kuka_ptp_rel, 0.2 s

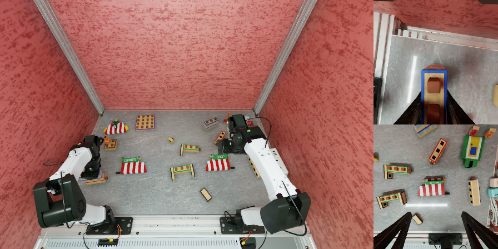R joints 11 79 78 -71 4 11, 287 -256 199, 32 0 -95, 0 -100 0, 93. L joints 15 83 54 -60 -25 -83, 207 434 84, -9 40 -91, 99 16 -3, 31. Camera -122 -36 893, 63 -1 -77, -1 -100 1

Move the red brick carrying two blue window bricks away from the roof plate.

L: PTP_REL {A1 0.11, A2 0.74, A3 -0.32, A4 0.76, A5 0.15, A6 -0.35}
L: GRIP(17.8)
